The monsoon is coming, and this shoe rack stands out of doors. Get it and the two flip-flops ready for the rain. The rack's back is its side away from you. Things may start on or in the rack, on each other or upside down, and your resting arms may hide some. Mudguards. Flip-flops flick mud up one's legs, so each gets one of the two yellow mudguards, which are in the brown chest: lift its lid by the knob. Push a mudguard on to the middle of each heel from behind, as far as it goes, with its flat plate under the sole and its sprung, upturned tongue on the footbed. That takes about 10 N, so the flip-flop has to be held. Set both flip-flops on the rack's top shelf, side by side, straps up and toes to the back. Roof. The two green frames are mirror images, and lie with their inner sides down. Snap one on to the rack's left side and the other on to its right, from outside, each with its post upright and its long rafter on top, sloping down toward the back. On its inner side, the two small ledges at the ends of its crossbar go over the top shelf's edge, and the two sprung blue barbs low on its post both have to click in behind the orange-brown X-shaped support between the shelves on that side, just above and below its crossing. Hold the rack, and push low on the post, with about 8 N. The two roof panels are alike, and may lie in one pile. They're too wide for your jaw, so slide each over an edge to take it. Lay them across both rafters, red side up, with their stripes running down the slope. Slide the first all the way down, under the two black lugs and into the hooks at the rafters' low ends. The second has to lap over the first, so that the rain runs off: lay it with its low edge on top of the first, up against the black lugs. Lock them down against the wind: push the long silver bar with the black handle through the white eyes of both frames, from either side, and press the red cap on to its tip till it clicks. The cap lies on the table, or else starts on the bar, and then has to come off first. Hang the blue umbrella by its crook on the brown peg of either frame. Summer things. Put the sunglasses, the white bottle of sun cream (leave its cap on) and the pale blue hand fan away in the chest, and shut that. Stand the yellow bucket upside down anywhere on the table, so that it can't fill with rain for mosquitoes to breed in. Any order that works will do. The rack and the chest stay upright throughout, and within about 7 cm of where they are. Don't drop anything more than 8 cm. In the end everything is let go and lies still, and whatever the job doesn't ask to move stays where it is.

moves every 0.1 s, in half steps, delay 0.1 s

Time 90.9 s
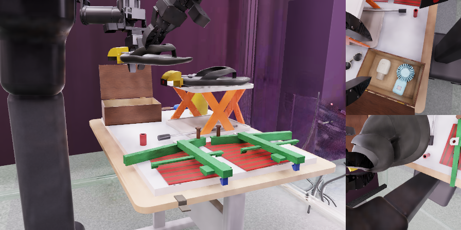C514 R482507484441578522434469432005e506466394 L466534557507597478454523586073e388472592

Re500478494 L498464489503538492500
Re500476494 L497464486505536493500
R504502495 L494466481505536491500
L495466479505538493500
L492464476505538493500
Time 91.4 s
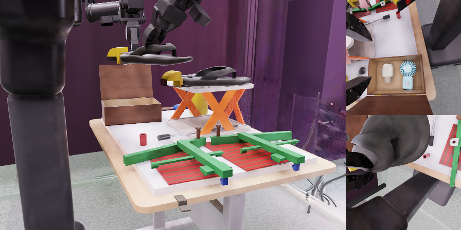C514 R482506483441578522434468432005e507462394 L464525553506598480488521597073e395471592

L493466472505538493500
Re501484496 L489464466507538494500
Re501482496 L488464462506538496500e534464500
L487462455508540496500e539454499
L486458450511538498500
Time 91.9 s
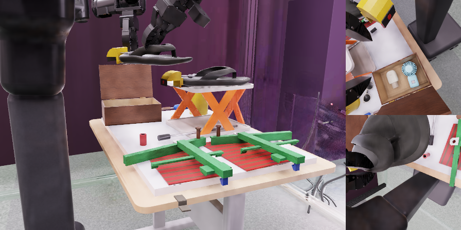C514 R481507483441578521434468432005e507461393 L461516544504598483522516596073e404467591

L483462443511536498500
L482466438509534499500
L487474455507524498500e535454492
L488478462507522498500e531446490
Re501484498 L490476464509520499500
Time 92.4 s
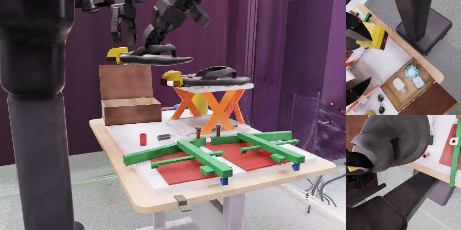C514 R481507483441577521434468432005e507460393 L458508531502599490546508588073e414457589

Re501482498 L488478462508520501500
L489484471506516500500
L494492483502508501500e512462491
L494492487502508501500e507458492
L497488490504508499500
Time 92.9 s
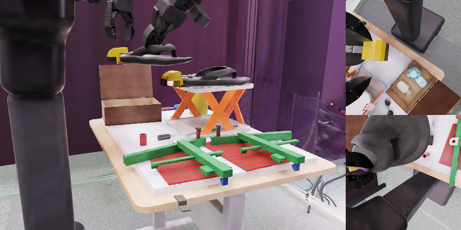C514 R481507483441577521434468432005e507458393 L456504524501600494557504582073e421449586

L494492487504508501500
L494494487502506501500
L495494490502506501500
L493494489502506501500e505472491
L495494490502506501500e505470491
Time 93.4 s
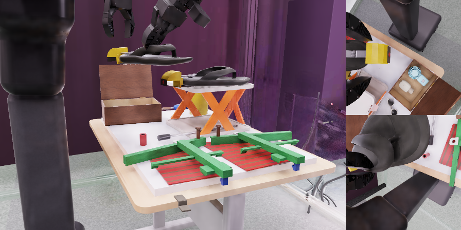C514 R481507483441577521434468432005e507458393 L455502521500600496561503579073e423444584

Re500486500 L496494492
Re500486500 L496498494
L496500499
hold
hold
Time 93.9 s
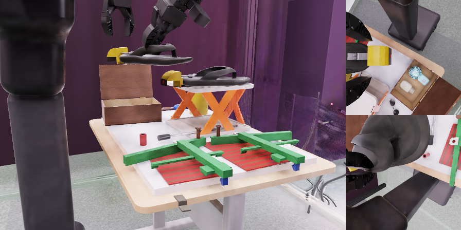C514 R481507483440577521434468432005e507457393 L455501520501600497562502578073e424442583

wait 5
L495514496502498494500
L490528492502494488500
L490536492501496492500
L493534495499498496500
L497528497
L499520497
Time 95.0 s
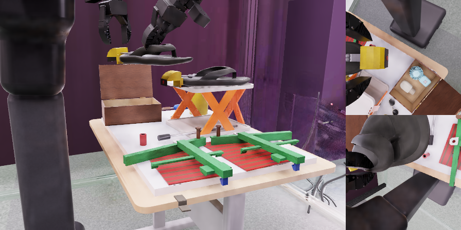C514 R481507483440577521434468432005e507457393 L454509519507600498560497580073e422446585

L501516498
L501514498
L501514498
L503514499
L503512499
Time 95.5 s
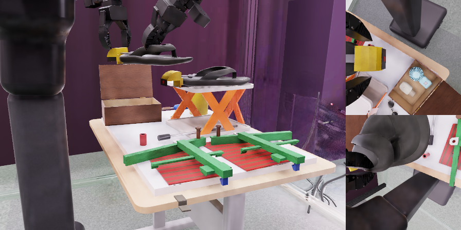C514 R481507483440577521434468432005e507457393 L454513519507600498560497580073e422449585

L501512498
L501508498
L501504498500498500460
L502500501500498500460
L502500501500500500460
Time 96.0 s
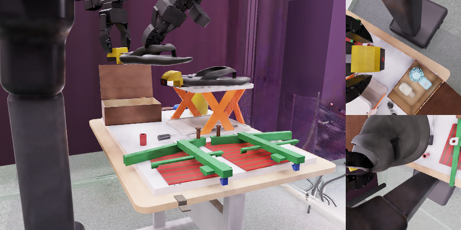C514 R481507483440577521434468432005e507457393 L454514518507600498559498581054e422450585

L500500500500500500460
L500500500500500500460
L500500500500500500460
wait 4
R500500500500500500525
R500500500500500500525
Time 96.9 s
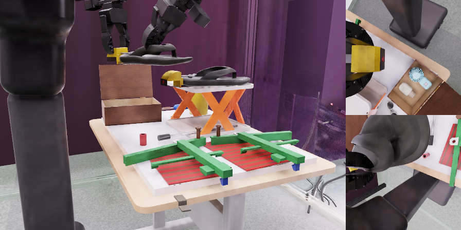C514 R481507483441577521434468432008e507457393 L454514518507600498559498580054e422450585

R500500500500500500521
R500500500500500500509
hold
hold
hold
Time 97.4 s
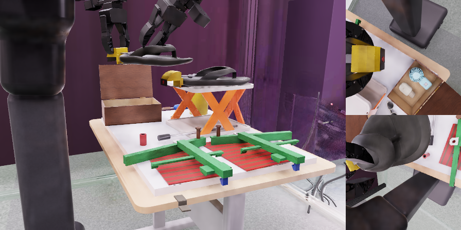C514 R481507483441577521434468432029e506456392 L454514518507600498559498580054e422450585

hold
R515480495
R530460488
R540458472
R539462457
R532472460
R534488470504514501500e482480457
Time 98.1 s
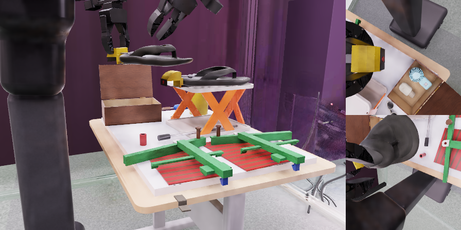C514 R490497475440577522434468432029e504453386 L454514518507600498559498580054e422450585

R542498473507526505500e475488446
R544506495509534505500 L513496505501490498490
R532514522511536506500 L524490511499478496490
R526516535510536508500 L537484516498468495490
R525516537508536507500 L543480518498464495490
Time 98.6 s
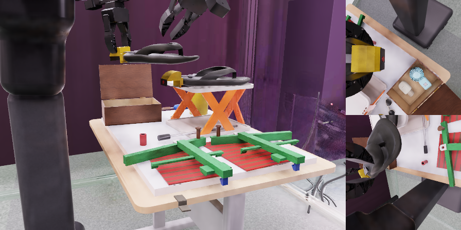C514 R499499477447572545418470452029e501453377 L458513520509600498548497588054e420450586

R525518537509536505500 L544480518498462495490
R527518537511536506500 L543484518498460495490
R527518536510536508500 L539492516497460497490
R527518536508536507500 L534498512495462496490
R527518536507536509500 L530506511495462496490
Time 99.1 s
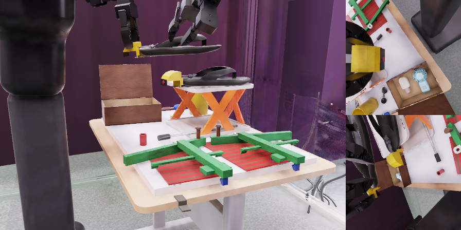C514 R506503488463565567408468479029e500459376 L469510524514599500514498599054e417449587

R527518536507536511500 L527512508496462499490
R530518534504536512500 L523516500496462501490
R529516536504536512500 L524518498497462501490
R529516536502534513500 L531512490501462504490
R530518534501534515500 L536506483501464509490
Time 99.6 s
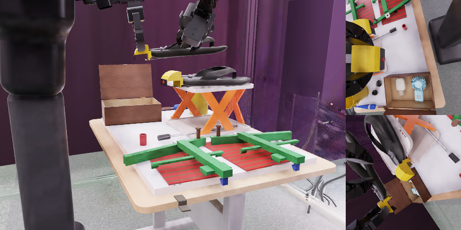C514 R514507497481559579409459509029e500464376 L476513524513599502477501597054e417450588

R532516535498534516500 L529500491502468511490
R529518532498534518500 L520498503503470510490
R531516533498532518500 L519512511504476508490e516484491
R530518530494532521500 L519528518504480508490e514486492
R531516531494532521500 L524540517502488505490
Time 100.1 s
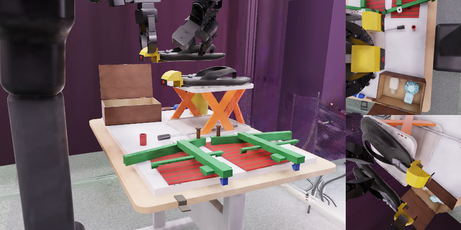C514 R523510506498559581425445537029e501468381 L482516525503600507454496589054e424450584

R532516529494530521500e509526529 L526548511
R531516526494530523500e507526532 L524552509
R532512529494530523500 L523550508
R532512529494528523500 L513530505
R530512528494528523500 L504510501
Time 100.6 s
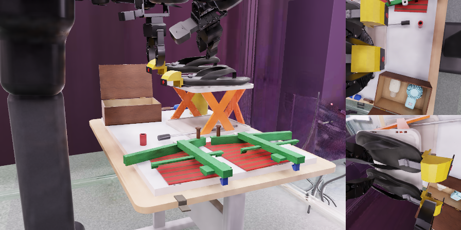C514 R532513513507564577451435559029e504472389 L487526527502600507453495588054e427452583

R531514526491528524500
R531514526493528525500
R533514527493528525500
R530514524492526523500
R517508517495516513500
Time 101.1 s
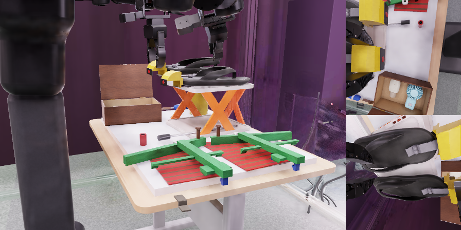C514 R541516519511571569484433572029e506475398 L487527527502600507453495588054e427452583

R514506514496514511500
R516508514495516513500
R513504516498514512500 Le500488500
R513502511498510510500 Le500486500
R508502507498506506500
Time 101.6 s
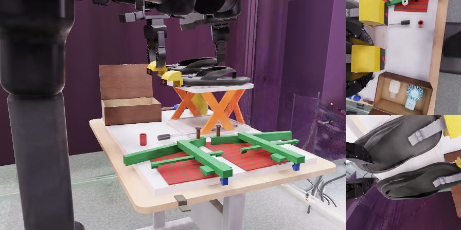C514 R545518522512575566499434575029e506476403 L487527527502600507453495588054e428452583

R506502507498506506500
R505502508498508506500
R507502509498508506500
R507502511497508508500
R508502507498506506500
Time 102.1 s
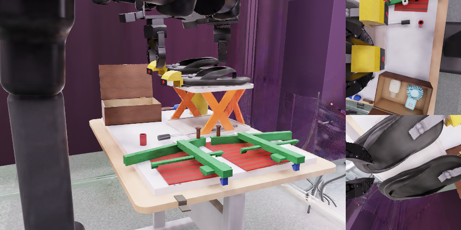C514 R547518524512577563508436576029e507476406 L487527527502600507453495588054e428451582

R502500505
hold
hold
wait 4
R502514511 L503510497498502499490
R504528523 L505520493498504499490
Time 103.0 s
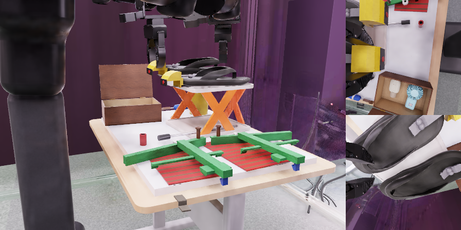C514 R548519525512577563509436576029e507476409 L488527527503600506453496588054e428451582

R501534526 L502526494
R501532520 L499522496498502499490
R503526516 L501516498
R502518507 L499510502
R500516506 L499508502
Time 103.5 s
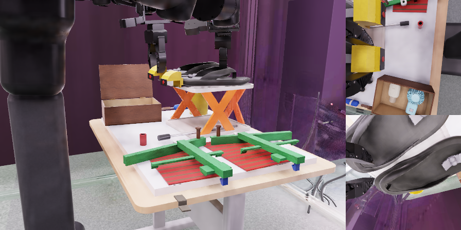C514 R548525530512577563509436576029e506478415 L488531526503600505455497589054e429453582

R502516507 L499508502
R500518506 L499508502
R502516505 L500508500
R502518505 L500508500
R502518505 L499508502
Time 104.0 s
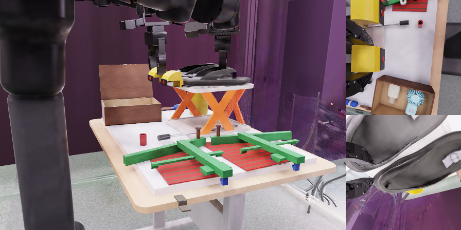C514 R548527533512576563509436576029e506478417 L488533525503600505455497589054e429454582

R502516501 L499508502
R503512499497502501470 L499504502500500500514
R501508498499500502470 L499504502500500500513
R499506497500500500479 L500504500500500500511
R499508497498500499489 L499502502500500500505
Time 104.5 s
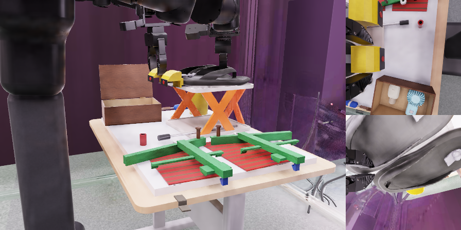C514 R549528534512577563510436576011e506478418 L488533526504600505455497589065e429454582

R499508497498500499489
R499508497498500499489
R499506497
R499506496
R499506496
R499506497
R499506496
R499506496
R499506496
R501506496
R501506498
R501506498
R501506498
R501506498
R501506498
R501506498
R499504497
R499504496
R499504496
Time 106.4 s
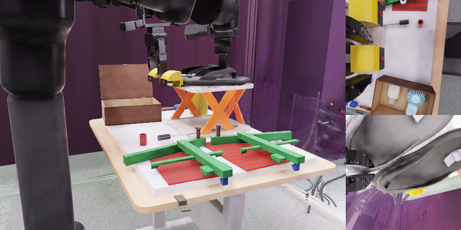C514 R549528534512577563509436576011e506478418 L488534526504600505455497589066e428454582

R501504498
R501504498
R501504498
R501502498
R501502498
R501502498
R501502498 L500478500
R501502498 L500456500
R501502498 L507438494
L509434486
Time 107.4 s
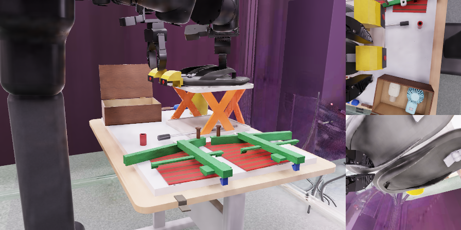C514 R549528534512577563509436576011e506478418 L488527526503600505454497589066e429452581

L521458461500502494500
L532482441501502492500
L522496446500502494500
L522500453498502493500e529510479
L521504454499502496500
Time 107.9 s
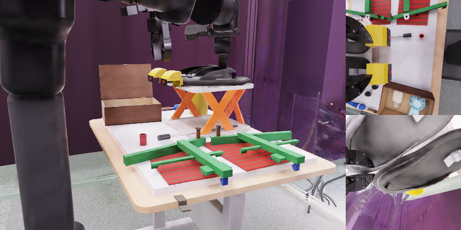C514 R549528534512577563509436576011e506478418 L494521515509599505455500589066e435449577

L516504455499502496500
L517502466
L508502477
L509502482499500497500
L509502482
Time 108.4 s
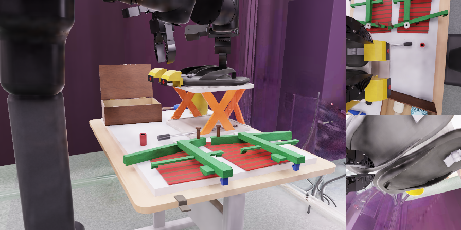C514 R549528534512577563509436576011e506478418 L498522507511599504456501590066e440450573

L507502481
L507500486501502498500
L507500486
L505500485
L505500487499500497500
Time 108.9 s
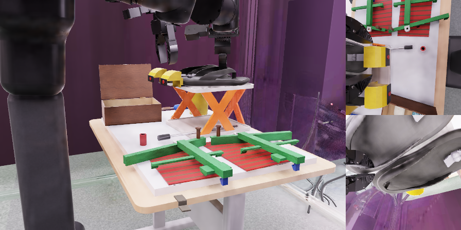C514 R549528534512577563509436576011e506478418 L499523503512599504456502590066e443450571

L506500489
L503500492
L501500496
hold
hold
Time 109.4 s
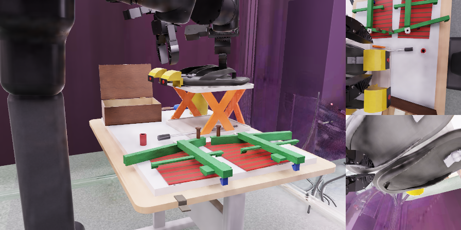C514 R549528534512577563509436576011e506478418 L500523502513599504456502590066e444451570

L502520501500498500500
L505540504501496503500
L502550507502496505500
L504544508
L502532505501498504500
L499516502499500502460
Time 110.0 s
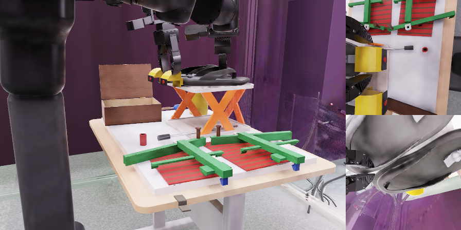C514 R549528534512577563509436576011e506478418 L501532504511599505454501589066e445454569

L498506499500500500460
L498502499500500500460
L498502499499500502460
L497502501501500503460
L498502499502500501460
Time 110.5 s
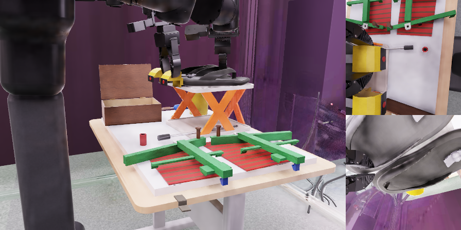C514 R549528534512577563509436576011e506478418 L502533504511599504454501589054e445455569

R496496501502494501490 L498500495502502501490
R490492503504486501490 L497498490502504501490
R488490504506484502490 L497496490504506501490
R489488507506486500490 L498494493504506501490
R491490507504490499490 L504496501
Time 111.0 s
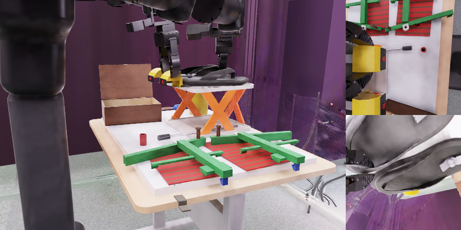C514 R547528533505576565503435576011e506477419 L501532501511599505457500590054e446455567

R495490509 L507496509
R497490509 L509498512
R495490509 L510498512
R495490509 L515498512
R495490509 L515498512
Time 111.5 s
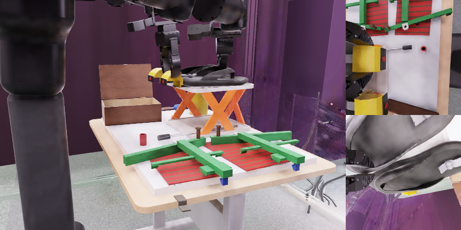C514 R547528533505576565502435576011e506477420 L502533502510599505458499591054e447455567

R495490509 L510496508e500508500
R495490509 L507496505e500508500
R495490509 L505498504
R495492507 L505498504
R493492506 L505498504
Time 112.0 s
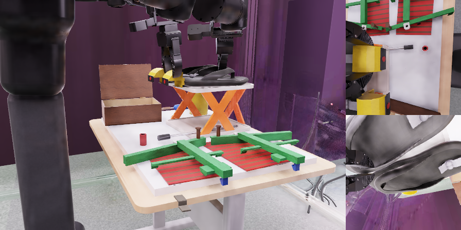C514 R547528533505575566502434575011e506477420 L503532503510599506458499591054e447456567

R495492507 L505498504
R496492505 L505496504
R496494505 L505496504
R496494505 L505498504
R496494505 L505498504
R496494505 L503498503
R494494504 L503498503
R494494504 L503498503
R497496503 L503498503
R497498503 L503498503
R497496503 L503498503
R497496501 L504498501
R497498501 L504498501
R497498501 L504498501
R497498501 L504498501
R497498501 L504498501
R497498501
R497498501
R497498501
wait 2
R497502501 L500502500
R498504499 L498504499
R498504499500500500518 L498504499500500500514
R498504499500500500518 L498504499500502500513
R500502500500500500515 L498502499500502500511
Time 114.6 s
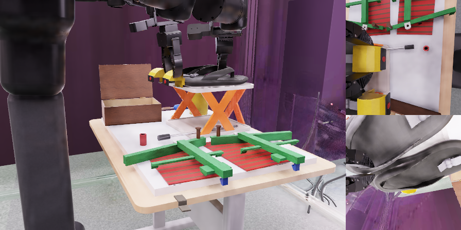C514 R546527534504575566501434575022e506477420 L504533504512599507457499590061e446456567

R504502499500502500506 L493502495
R507502498 L491504495
R507500498 L492504493
R507500498 L492504493
R507500498 L492504493
R507500498 L492504493
R507500498 L492504493
R504500499 L491502495
L495502496
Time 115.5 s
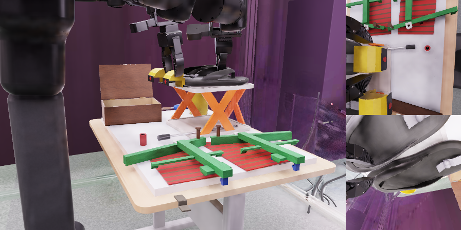C514 R546527534504575566502434575027e506477420 L504533503512599506458499591066e446455567

L496502499
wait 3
L496474499
L495444496
L496426511496500501500
L492426527490500503500
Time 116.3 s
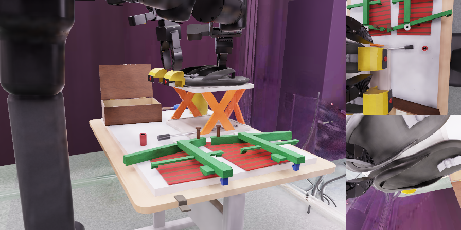C514 R546527534504575566502434575027e506477420 L502524503510599504459500591066e444453569

L492460552485498505489
L491492565482500508489
L487510572481498510491
L492508546487498506500
L493508549489498507500e473526520
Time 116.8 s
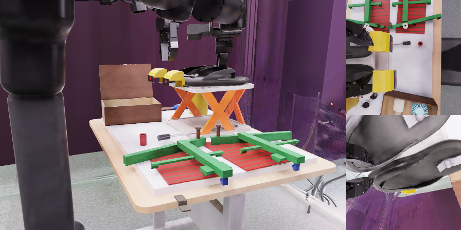C514 R546527534504575566502434575027e506477420 L499521518503600491458509590055e435454578

L489510558486500508500e471530521
L490514573486496508500
L494508547490498505500
L497510548493498502500
L495514560495498502500
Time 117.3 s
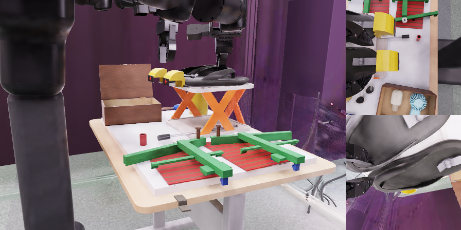C514 R546527534504575566502434575027e506477420 L496523531498598481459516590055e429458582

L494516574495494502500
L495512549
L497514550
L497518561500498500500
L497520573500492500500
